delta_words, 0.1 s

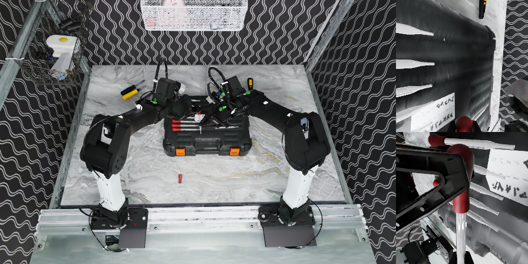R 28 810 480, -76 64 -7, 64 77 0, 5. L 8 813 553, 76 56 33, 58 -81 4, 10. Camera 944, 1 88 48, 100 -2 0

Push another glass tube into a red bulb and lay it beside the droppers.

R right 2 away 13 tipaway 3 cw 2 close 5 L right 5 down 1 near 11 tipnear 2 cw 2 tipright 1 close 10
